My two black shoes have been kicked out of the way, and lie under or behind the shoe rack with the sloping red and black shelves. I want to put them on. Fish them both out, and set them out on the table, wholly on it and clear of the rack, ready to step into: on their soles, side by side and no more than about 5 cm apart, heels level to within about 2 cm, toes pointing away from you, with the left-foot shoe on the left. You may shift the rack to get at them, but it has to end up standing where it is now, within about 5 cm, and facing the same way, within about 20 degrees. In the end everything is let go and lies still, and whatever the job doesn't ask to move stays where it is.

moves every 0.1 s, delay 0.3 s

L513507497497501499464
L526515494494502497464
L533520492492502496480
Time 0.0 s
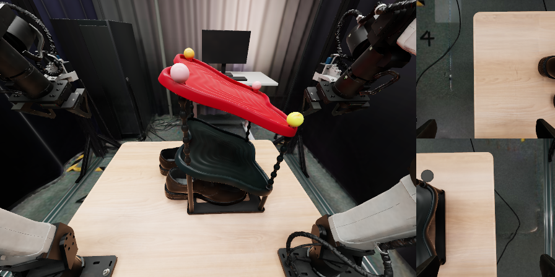C536 R582550352500589546600498504094 L403551343498590543600500505094

L536520490492500495500
L536517488492498495500
L534516487492498496500
L535516486492498496500
L535517486491497495500
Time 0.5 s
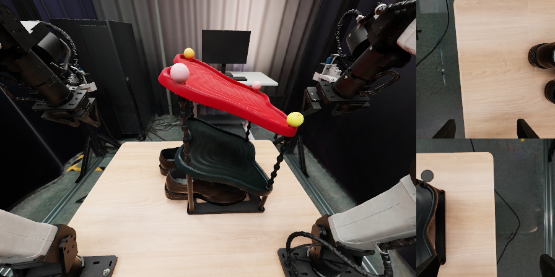C536 R582550352500589546600498504094 L413558342504594534600496499058

L534517486491497495500
L534517487490497495500
L536519488489498495500
L535520489488498495500
L537522489487498494500
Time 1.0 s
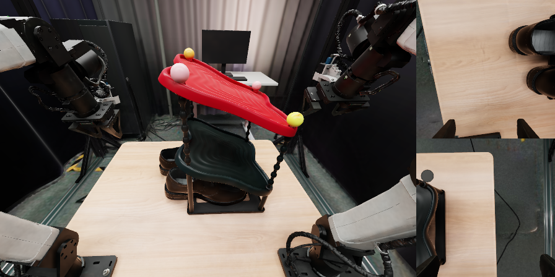C536 R582550352500589546600498504094 L428565338510597524600491496058

L538521489487498493500
L538519490487499492500
L529513492490498493500
L525511493491498494500
L522509492492498495500
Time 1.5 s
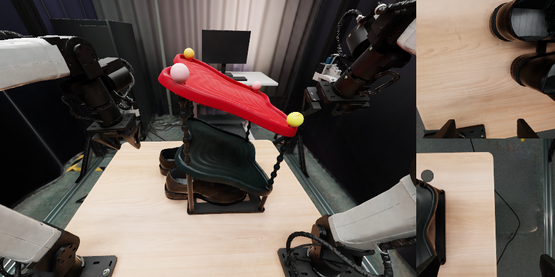C536 R582550352500589546600498504094 L442573335513599511599487495058

L522510492492499495500
L520510492492499496500
L517508492493499496500
L515507493493499496500
L514506493494499496500
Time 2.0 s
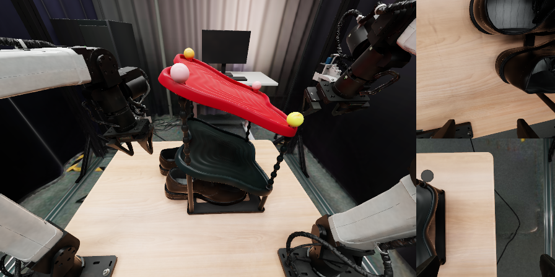C536 R582550352500589546600498504094 L450577334518598503598482495058

L513506493493499497500
L513506492493500497500
L512506492494500497500
L509504493495499497500
L507502493496499498500
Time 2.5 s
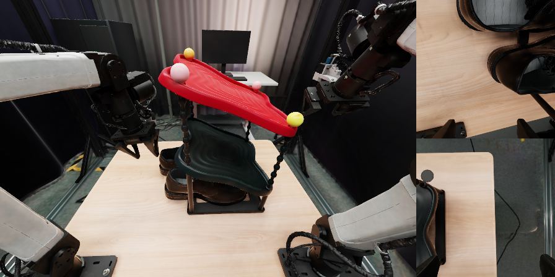C536 R582550352500589546600498504094 L454579333520598499598480496058

L505502494496499498500
L505502494496499498500
L504502494496499498500
L504502494496499499500
L503501494496500499500
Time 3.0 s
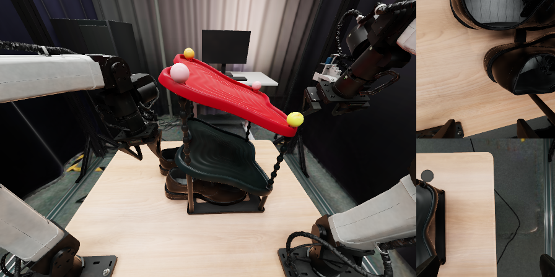C536 R582550352500589546600498504094 L456580333521598498598479496058

L502501495497500500500
L501501497
L500500498
L499500498
hold
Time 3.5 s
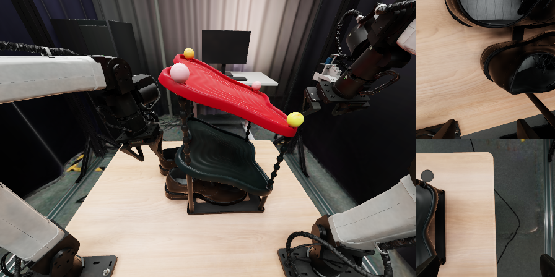C536 R582550352500589546600498504094 L457580332523597496597477497058

hold
hold
hold
hold
hold
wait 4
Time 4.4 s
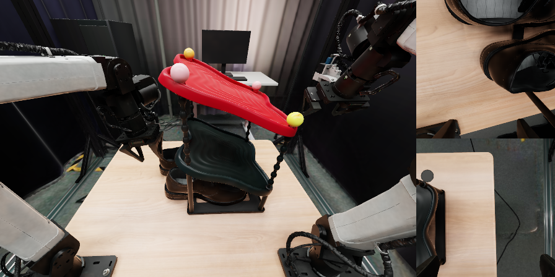C536 R582550352500589546600498504094 L457580332522597495597477497058

L507513500500500502500
L514526500501501504500
L515528501501500504500
L516532507504499504500
L515529512506498504500
L513524513507498503500
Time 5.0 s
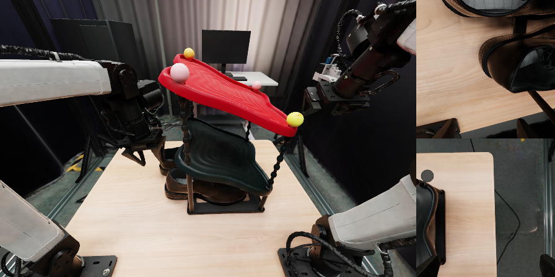C536 R582550352500589546600498504094 L459584329520598491598480496058

L512523513506498503500
L509520514507497503500
L508520512506498503500
L506516511506498502500
L504515510505498503500
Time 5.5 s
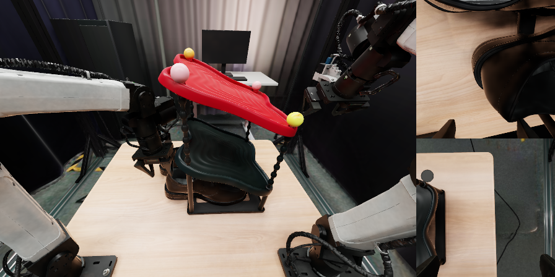C536 R582550352500589546600498504094 L464594328515598490599484495058

L503513510505498503500
L503512509504499503500
L503512508504499502500
L503512508504499502500
L503512507504499502500
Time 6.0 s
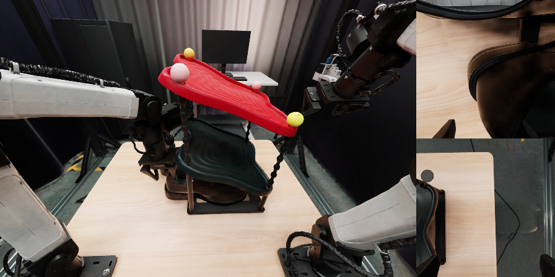C536 R582550352500589546600498504094 L466600329512599492599487496058

L502511507504499502500
L501508507504499502500
L500506506504499502500
L499505506503499502500
L499504506503499501500
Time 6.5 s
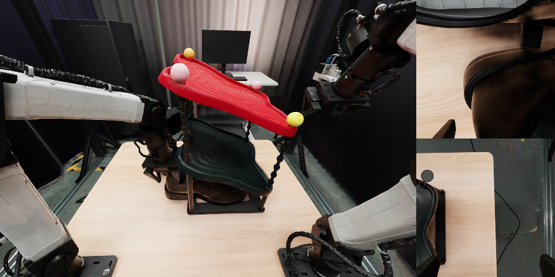C536 R582550352500589546600498504094 L468603330511599493599489496058

L499504506503499501500
L499503505
L500502504
L500501503
L501500502
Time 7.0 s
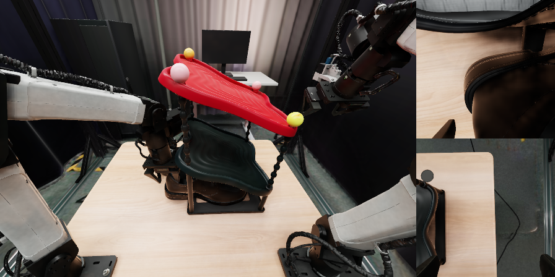C536 R582550352500589546600498504094 L467604330510599494599490496058

hold
hold
hold
L500500500500500500460
L500500500500500500460
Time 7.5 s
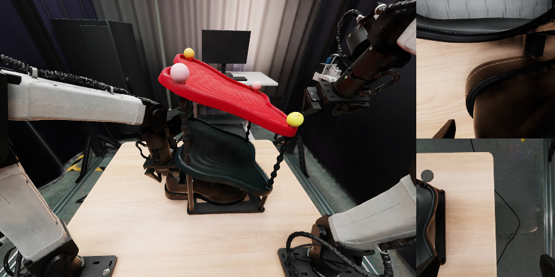C536 R582550352500589546600498504094 L467604331510599496599490496058

L499500499499500500460
L502496498499501498475
L505492499500501496479
L505492500500501496480
L505493500500501496480
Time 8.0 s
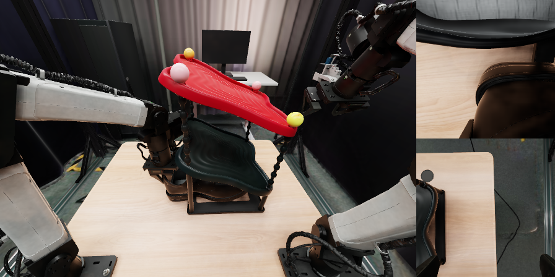C536 R582550352500589546600498504094 L466606331505600496600494497021

L505493500500501496490
L506493500501501496490
L505493501501501497490
L504493502501501497490
L503493503
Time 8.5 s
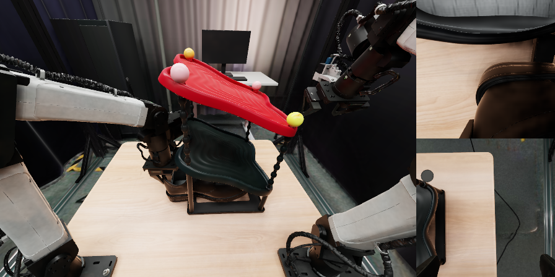C536 R582550352500589546600498504094 L466606331506600495600494497021

L503494503
L502495502
L501497501
L501497502
L502498502
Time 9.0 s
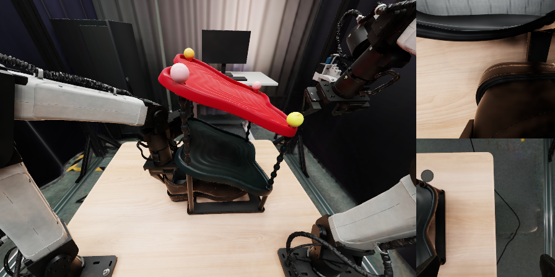C536 R582550352500589546600498504094 L467605331508600494600492496021

L502498502
L502498502
L489496501501498499490
L476494500501496500490
L463493498500493500490
L455495496499491500490
L453498492497490501490
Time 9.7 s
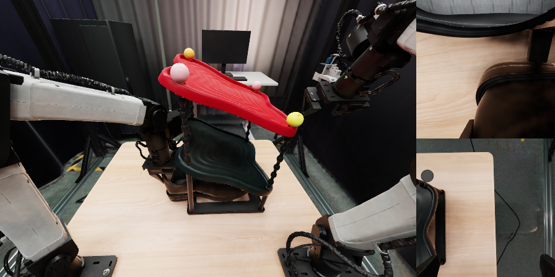C536 R582550352500589546600498504094 L466604331507600495600492496021

L453501488496490501490
L455504485495491502490
L455505480494491503490
L455505477493492503490
L454506473492492504490
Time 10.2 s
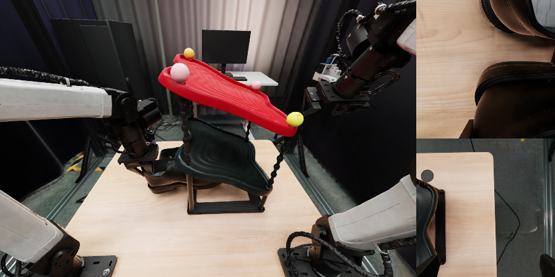C536 R582550352500589546600498504094 L449597332510599501599490507022

L465509475491494504490
L466509472491494503490
L465509470491493503490
L458507466491490503490
L467508470491492503490
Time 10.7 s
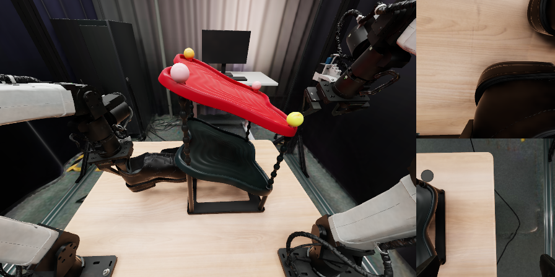C536 R582550352500589546600498504094 L434593328511599505598488518022

L469510467490491502490
L468513464489490501490
L463514459489487501490
L473513465490490500490
L474514469489488499490
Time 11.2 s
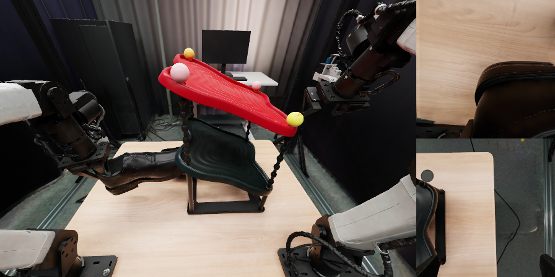C536 R582550352500589546600498504094 L421590321510599509595488529022

L470515472488484498490
L474516475488485498490
L476516482488483497490
L478517488488482496490
L477518494487477495490
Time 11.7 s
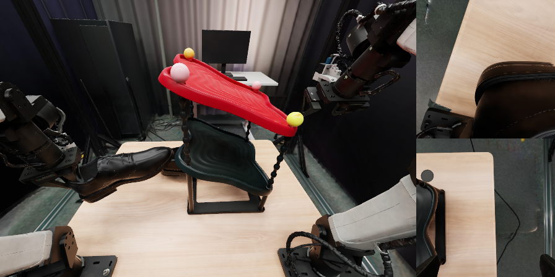C536 R582550352500589546600498504094 L407589313507599510587489549022

L476519501488474495490
L481518509490472496490
L483518513492469497490
L488519516492467498490
L493520517492465498490
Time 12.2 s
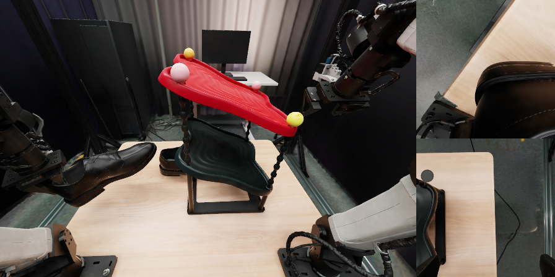C536 R582550352500589546600498504094 L399591311509599505573490567022

L503518519491465499490
L511515520490465501490
L520512521488465502490
L523511521487464503490
L522512519486465504490
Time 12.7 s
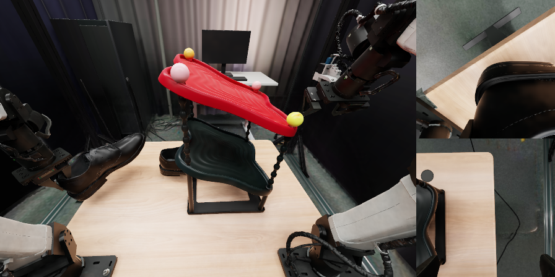C536 R582550352500589546600498504094 L398594317509599504547492588022

L518513516485467505490
L513514511485470505490
L504514506487476506490
L501516503488480506490
L499517501489483506490
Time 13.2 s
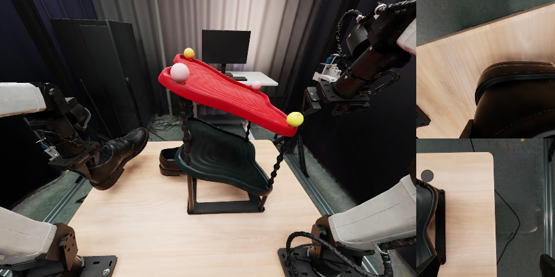C536 R582550352500589546600498504094 L411595327510599499520499598022

L500518502489485505490
L499518502489487505490
L499517503490489505490
L499517504491490505490
L500517503491490505490
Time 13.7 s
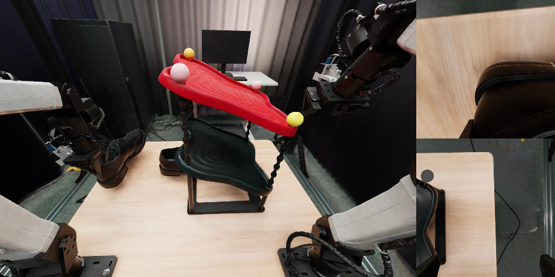C536 R582550352500589546600498504094 L415596330511599494502505600022

L499517503491490504490
L497516502492492505490
L495514501493494505490
L494514500494495505490
L493514499494496505490
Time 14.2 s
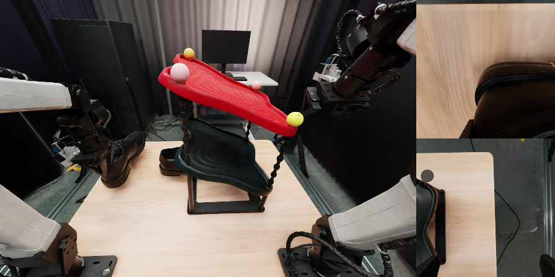C536 R582550352500589546600498504094 L417598332512599491494510599022

L493514499493497506490
L493514499493497506490
L493512498494497505490
L493507498497498505490
L494503498499499504490
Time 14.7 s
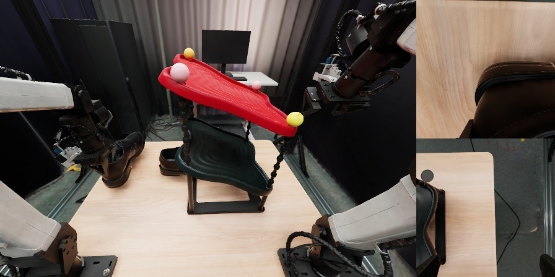C536 R582550352500589546600498504094 L417599332512599490492512599022

L496502498499500503490
L498502497
L499502497
L500502497
L501502497
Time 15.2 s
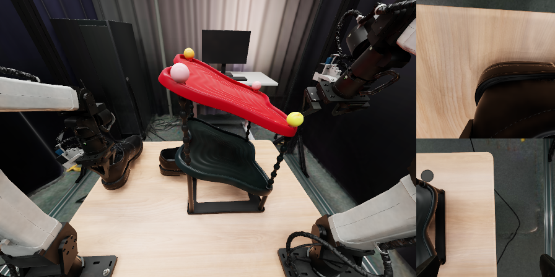C536 R582550352500589546600498504094 L416601333509599487489514598022

L501501497
L501501497
L501501497
L501501497
L501501497
L500501498
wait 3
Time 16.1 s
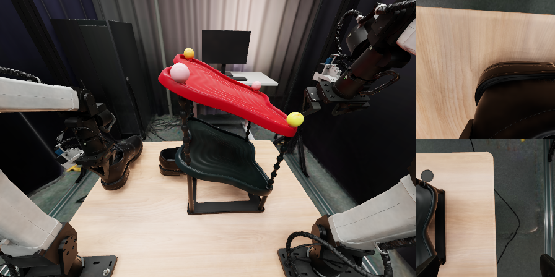C536 R582550352500589546600498504094 L416601332508599487489514598022

L501504499
L502508499
L503510500
L503509502
L502508505
L502509506
L501510505
L501508505
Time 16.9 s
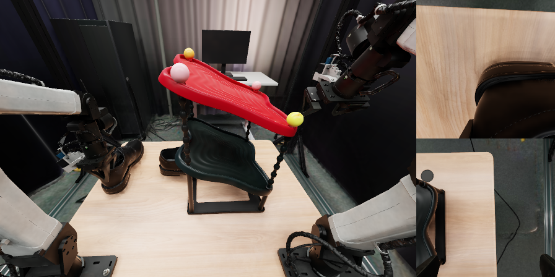C536 R582550352500589546600498504094 L416603330508598484490517598022

L501505505
L501504505
L501504505
L501504506
L501503505
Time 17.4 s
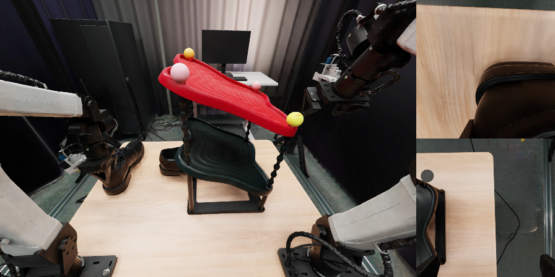C536 R582550352500589546600498504094 L417605330508598484490516598021

L501503504
L500502504
L500501503
L500501503
L500501503
L500501503
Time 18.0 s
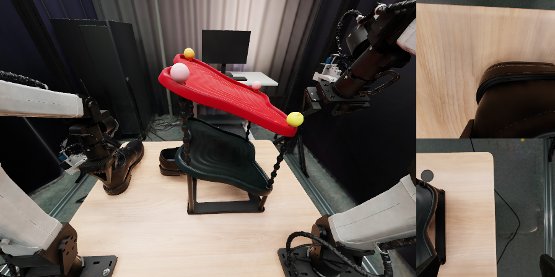C536 R582550352500589546600498504094 L417606331508598485489516598021

L500501503
L500501503
L500500503501500500538
L500499503501500500538
L499484503500500500530
L498467494495500500500
L500452494494504500500
L503444495495509500500
L508457492494517500500
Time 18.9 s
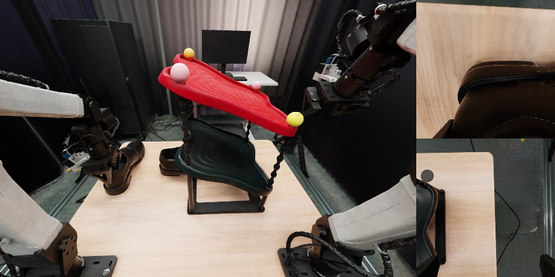C536 R582550352500589546600498504094 L417606336508599492489509599058

L513472489494524501500
L515486485492528502500
L514490483491529503500
L512488485492530504500
L510487488493530504500
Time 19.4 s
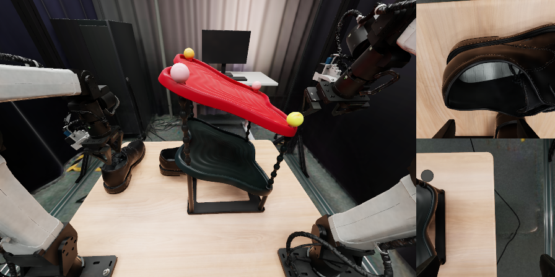C536 R582550352500589546600498504094 L420591344507600498503501600058

L510487488493531505500
L509488488494531505500
L508489487494531505500
L507489488494531506500
L507490489495531506500
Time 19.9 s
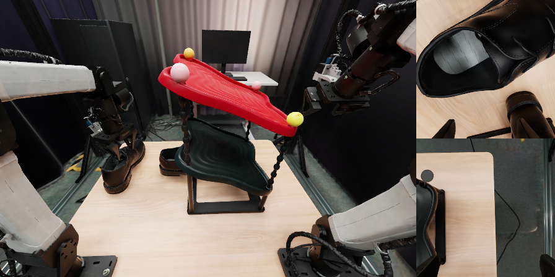C536 R582550352500589546600498504094 L427589348505600499536499593058

L508491490495531506500
L507492491495531506500
L507492493496531506500
L507493494496531506500
L507493494497531506500
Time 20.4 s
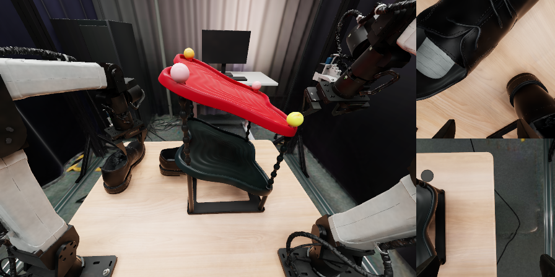C536 R582550352500589546600498504094 L434587352503600502566496575058

L507494496498531506500
L507494498499531506500
L508494500500532506500
L509493502500532506500
L504494499499524505500
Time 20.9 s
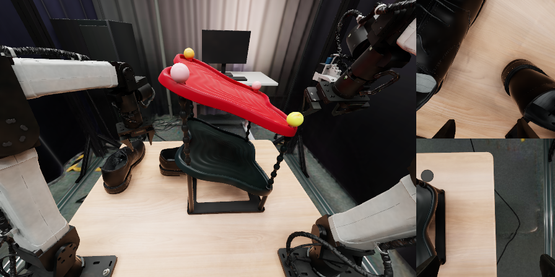C536 R582550352500589546600498504094 L440587355502600504587496548058

L503494499499522505500
L501494498499520505500
L503494498499520505500
L501494495499516505500
L500495495498515505500
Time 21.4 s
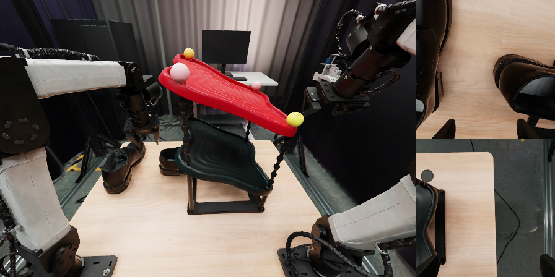C536 R582550352500589546600498504094 L445587359502600507598497521058

L499494496498514504500
L500494497499515504500
L501495497499516504500
L501495495499514504500
L499495494498510504500
